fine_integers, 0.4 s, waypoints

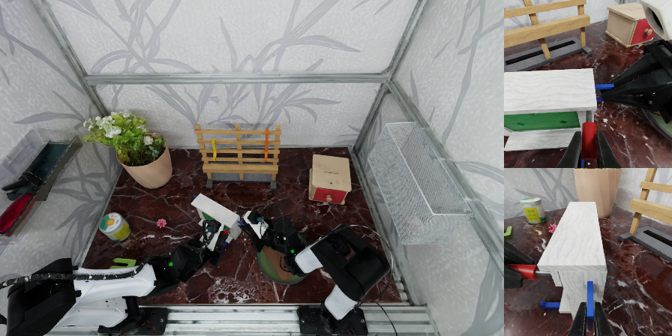R 274 -31 98, 51 82 -27, 85 -53 1, 5. L 231 37 120, 75 -51 -41, -57 -82 -1, 12. Camera -111 -71 898, 63 1 -78, 0 -100 -1
27353,-3147,9806,-18568,-10410,-14075,496,23118,3684,12039,22952,-7210,14829,1226

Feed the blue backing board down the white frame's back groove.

27542,-3303,9666,-18584,-10362,-14058,0,23082,3657,12007,22947,-7234,14796,0
